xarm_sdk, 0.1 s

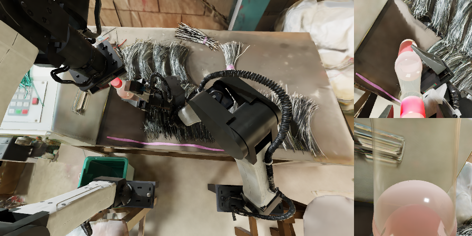R 331 218 113, 17 99 0, 94 -17 29, 50. L 295 202 240, 34 2 -94, 54 -82 18, 46. Camera 60 16 552, 37 4 -93, 4 -100 -3
right.set_servo_cartesian([331.2, 218.0, 112.5, 89.6, -72.9, 170.5])
right.set_gripper_position(455)
left.set_servo_cartesian([294.6, 201.6, 240.0, 169.1, -16.7, 36.7])
left.set_gripper_position(412)

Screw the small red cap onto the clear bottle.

right.set_gripper_position(322)
left.set_servo_cartesian([286.2, 200.8, 247.0, 178.8, -18.7, 8.5])
left.set_gripper_position(413)
